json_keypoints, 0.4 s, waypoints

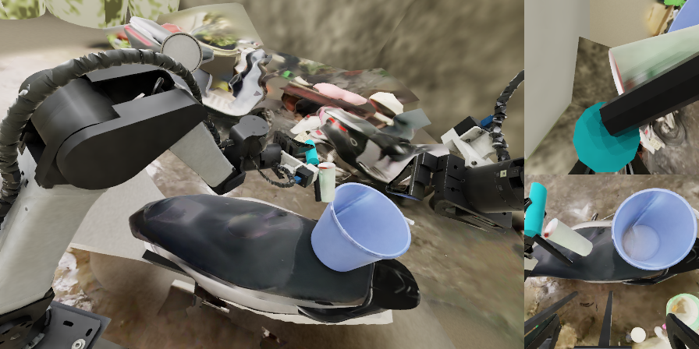R 281 -278 1314, 48 1 -88, -2 -100 -2, 93. L 447 -126 1202, 54 -83 10, -20 -25 -95, 27. Camera 9 5 1504, 70 -8 -70, 20 -93 32
{"right": {"points": [223.2, -278.7, 1419.4, 282.0, -221.3, 1315.2, 280.0, -334.5, 1313.2]}, "left": {"points": [381.5, -26.3, 1189.0, 442.0, -132.1, 1179.2, 451.2, -120.5, 1223.9]}}

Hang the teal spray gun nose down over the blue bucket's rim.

{"right": {"points": [223.2, -278.7, 1419.4, 282.0, -221.3, 1315.3, 280.0, -334.4, 1313.3]}, "left": {"points": [418.0, -80.9, 1203.0, 450.8, -196.6, 1208.9, 448.8, -194.5, 1228.7]}}
